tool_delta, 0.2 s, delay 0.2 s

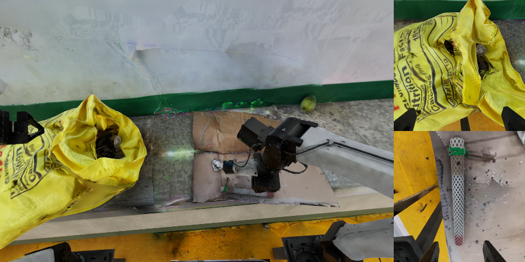R 176 592 193, -4 100 -9, 15 9 99, 48. L -419 375 245, -2 88 48, 100 -1 6, 95. Camera 692, -1 84 54, 100 2 0

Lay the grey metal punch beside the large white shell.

R518499492499506498499
